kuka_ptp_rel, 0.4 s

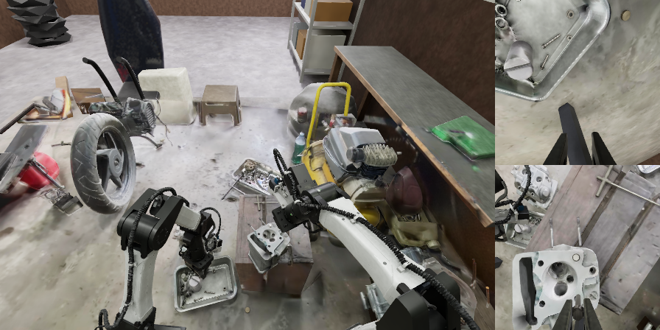R joints 27 86 77 -58 -7 -5, 303 -94 495, 30 28 -91, 56 -83 -7, 10. L joints -16 122 56 -42 13 18, 218 170 226, -36 -13 -92, -47 -83 29, 21. Camera -84 -14 1118, 70 5 -71, 8 -100 1

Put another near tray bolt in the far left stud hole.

R: PTP_REL {A1 -0.02, A2 -0.27, A3 -0.75, A4 0.83, A5 -0.04, A6 -0.05}
R: GRIP(5.3)
L: PTP_REL {A1 -1.35, A2 2.19, A3 -7.97, A4 16.58, A5 -3.97, A6 22.78}
L: GRIP(21.1)
